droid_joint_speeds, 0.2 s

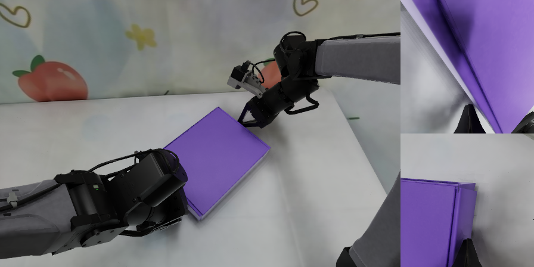R joints 4 114 76 -46 -32 -38, 368 -187 40, 3 55 -84, 69 -62 -38, 0. L joints -62 96 46 -9 5 -78, 168 -26 28, 17 -48 -86, 19 -84 51, 0. Camera 33 -24 541, 52 -9 -85, -8 -99 6

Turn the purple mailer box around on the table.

[-0.09, 0.11, 0.06, -0.10, -0.18, -0.58, 1.00, -0.24, 0.14, 0.14, -0.02, -0.24, -0.44, 1.00]
